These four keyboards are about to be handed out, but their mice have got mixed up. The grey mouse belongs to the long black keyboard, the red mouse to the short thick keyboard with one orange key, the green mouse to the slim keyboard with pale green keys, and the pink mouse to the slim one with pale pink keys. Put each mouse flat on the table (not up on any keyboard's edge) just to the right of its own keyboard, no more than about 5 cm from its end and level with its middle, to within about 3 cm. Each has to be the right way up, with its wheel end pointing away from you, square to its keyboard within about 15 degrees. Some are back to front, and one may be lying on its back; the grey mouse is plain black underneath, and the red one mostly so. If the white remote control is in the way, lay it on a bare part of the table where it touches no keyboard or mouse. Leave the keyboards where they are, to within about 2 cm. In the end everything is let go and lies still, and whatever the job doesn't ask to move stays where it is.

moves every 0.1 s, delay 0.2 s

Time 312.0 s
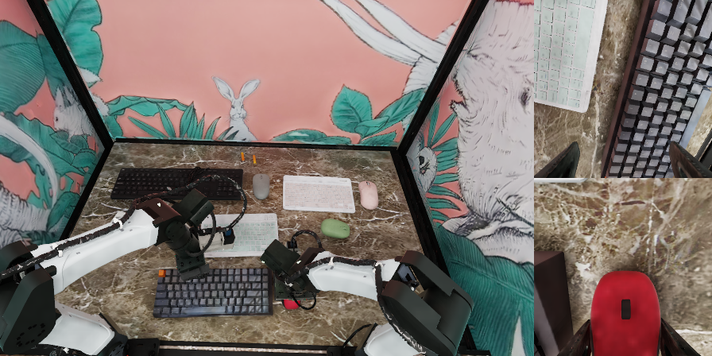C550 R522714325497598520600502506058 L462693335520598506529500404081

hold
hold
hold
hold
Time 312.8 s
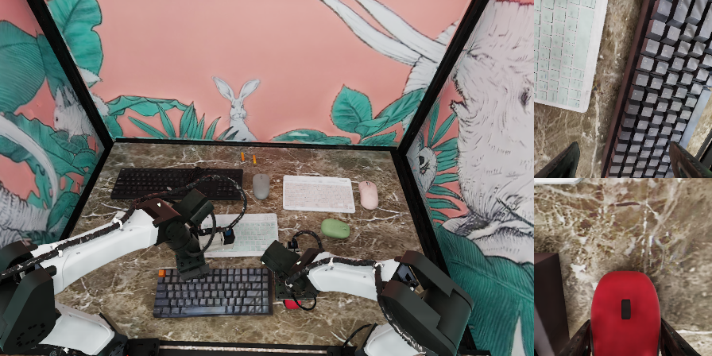C550 R523714326498598521600501505071 L462693335520598506529500404081

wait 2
R500491500
R500483500
R500468501
R497455503
R499450504501502501500
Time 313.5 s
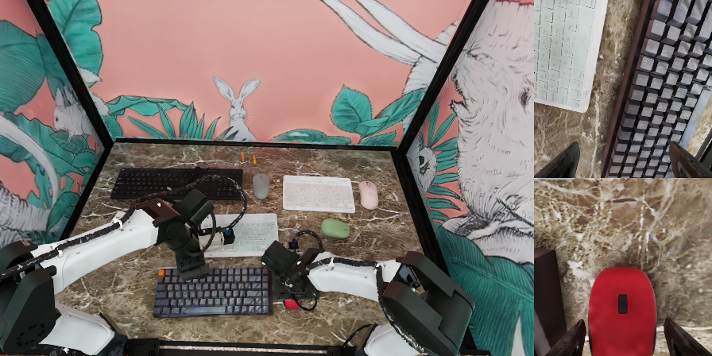C550 R523712325499598520600500505071 L462693335520598506529500404081

R505453503499505499500
R515470508496512498500
R521484514495519499500
R524494519494525499500
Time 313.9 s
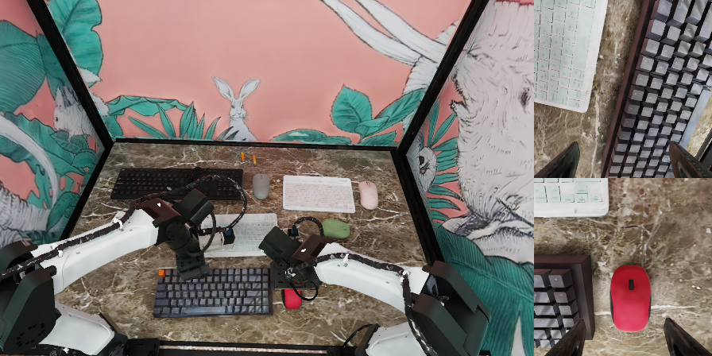C550 R521697328496597523600503502071 L462693335520598506529500404081

R521497519494526500500
R516497521494526502500
R514497522495527503500
R514497522495527503500
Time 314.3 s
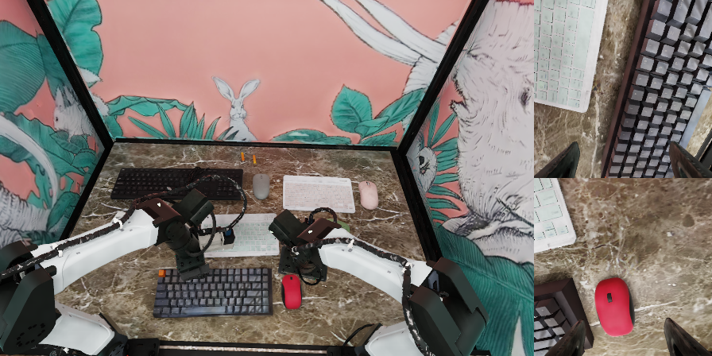C550 R529697335504598519597501476071 L462693335520598506529500404081

R513497522495527503500
R513497521496527503505
R514497521496528502505
R514498521496528502505
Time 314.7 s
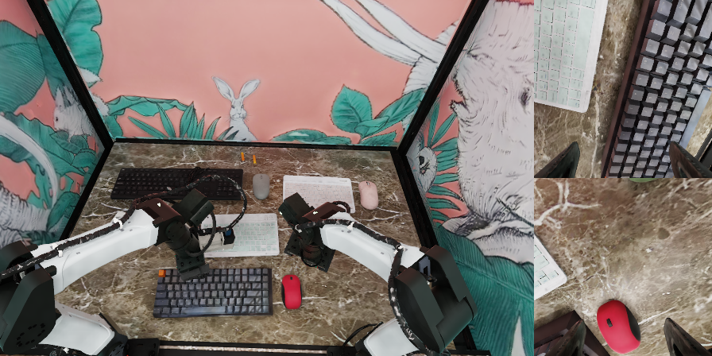C550 R535696343507598516586502450073 L462693335520598506529500404081

R515498522496528502500
R515499521497528502500
R516498520497528501500
R515498520497529501500
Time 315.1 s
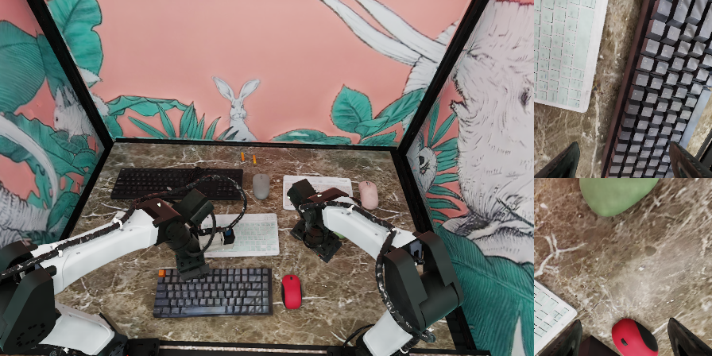C550 R540696351510599512569502427078 L462693335520598506529500404081

R516498521497529500500
R518499521497529500506
R518499520497529499506
R519499519497529498505
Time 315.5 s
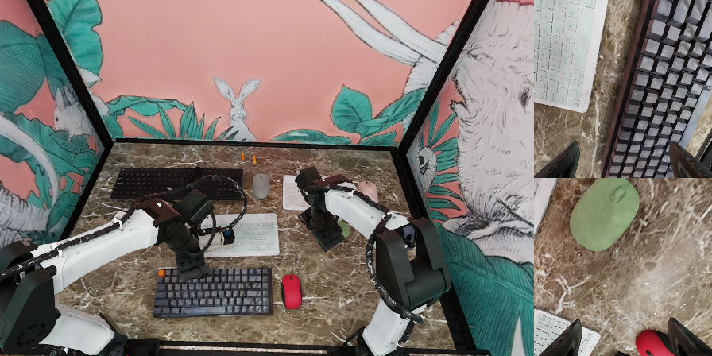C550 R545696359512599509546502411080 L462693335520598506529500404081

R519499519498529497500
R521499519498529497500
R523499519498530496500
R523500518498530496500
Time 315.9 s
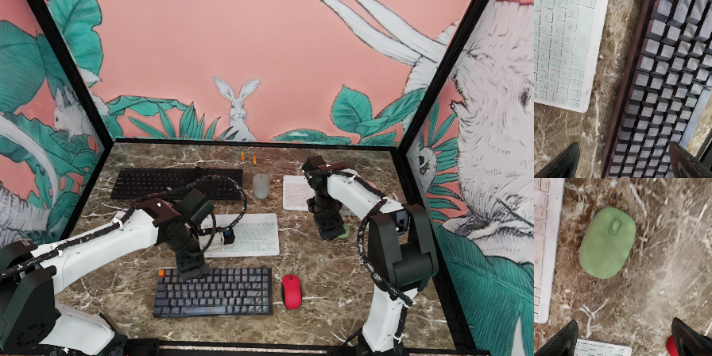C550 R549696367515599505519502402084 L462693335520598506529500404081

R521502516498528495500
R517503508497521496500
R514507503497516497500
R512510499497511497500
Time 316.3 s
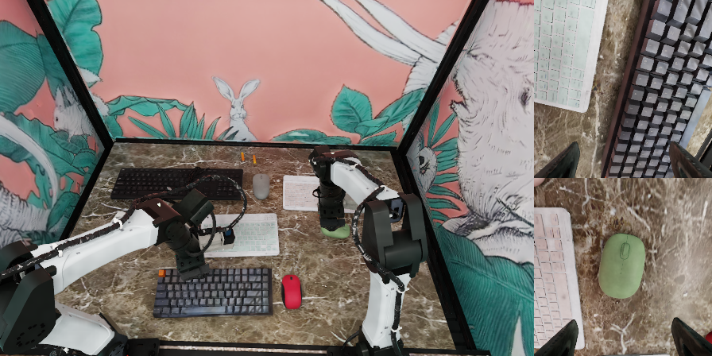C550 R554697374518598502493504400084 L462693335520598506529500404081

R510511500497509497500
R509511501497507497500
R508510501497506498500
R508509502498504498500
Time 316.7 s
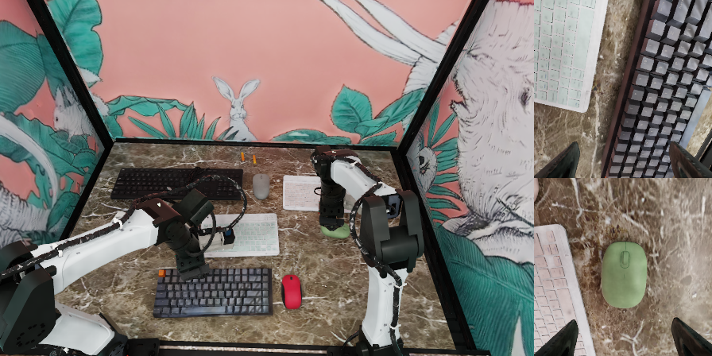C550 R556700374519598499484503401084 L462693335520598506529500404081

R507508501499503499500
R506509501
R506509499
R506509496497501498500
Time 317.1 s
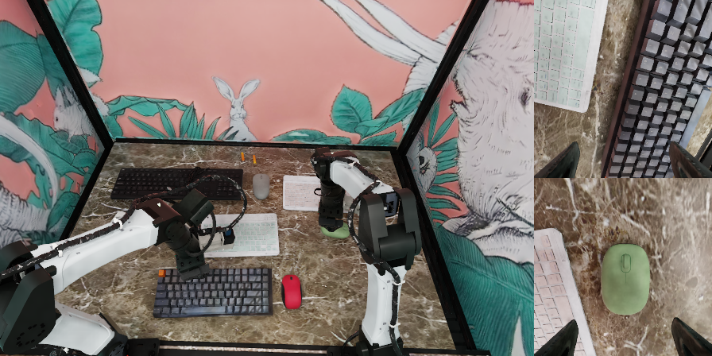C550 R556701375519598500481504402084 L462693335520598506529500404081

R507509494496501498500
R507509493495501498500
R507508493495501498500
R507508493495501498500
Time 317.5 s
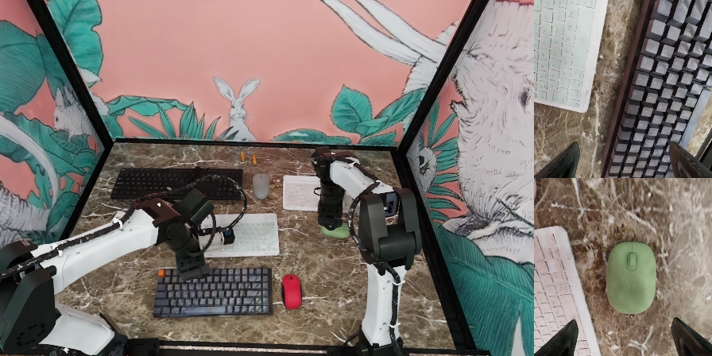C550 R556701376519598502481505402084 L462693335520598506529500404081

R507506493496501498500
R505503494497501499500
R503501495
R501500497
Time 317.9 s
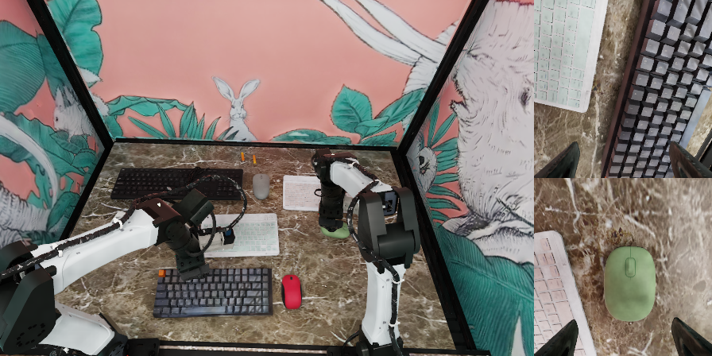C550 R558703375520598499480503402084 L462693335520598506529500404081

R500500498
hold
hold
hold
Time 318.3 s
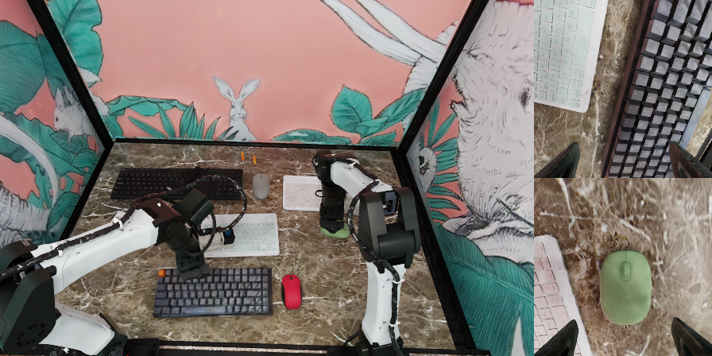C550 R558703375520598497480502402084 L462693335520598506529500404081

hold
R501507499
R503515499500499500500
R505519500
R504519504502498500500
R503516507503497501500
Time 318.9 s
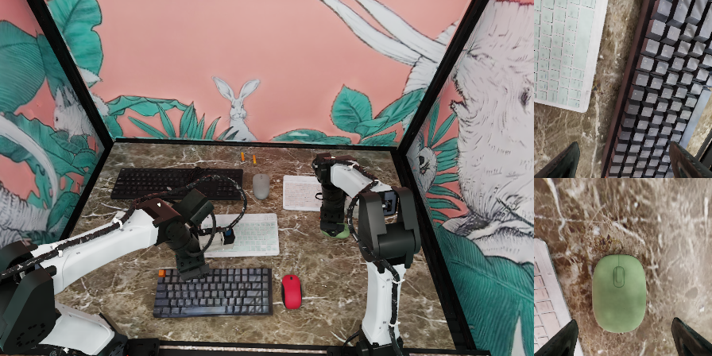C550 R559707372521598495480499402084 L462693335520598506529500404081

R502513508503497501500
R501509508503497501500
R501508508503497501500
R501509506502497500500
